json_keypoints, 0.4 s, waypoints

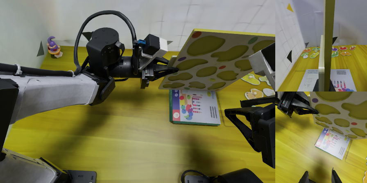R 147 -170 290, 57 27 -77, 42 -91 0, 31. L 295 -82 200, 6 -100 -7, -99 -5 -10, 8. Camera 52 0 549, 44 3 -90, 4 -100 -1
{"right": {"points": [78.4, -202.0, 382.7, 136.4, -146.5, 289.9, 158.0, -193.0, 289.8]}, "left": {"points": [288.5, 37.8, 208.3, 281.1, -82.4, 198.9, 309.2, -81.0, 201.7]}}

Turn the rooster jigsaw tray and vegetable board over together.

{"right": {"points": [79.1, -202.0, 383.2, 136.8, -147.0, 289.9, 158.2, -193.6, 289.8]}, "left": {"points": [292.3, 36.5, 201.6, 292.9, -83.4, 188.6, 313.7, -82.2, 201.3]}}
